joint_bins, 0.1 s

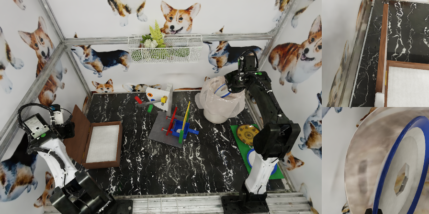R joints -1 111 119 -52 -3 70, 527 -299 284, 69 5 -72, -67 -35 -66, 4. L joints 44 74 65 -36 27 23, 308 493 248, 77 10 -63, 14 -99 2, 39. Camera -128 69 894, 63 -1 -77, -3 -100 -1

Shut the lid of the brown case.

129 130 131 126 129 128 0 128 128 128 128 128 128 110
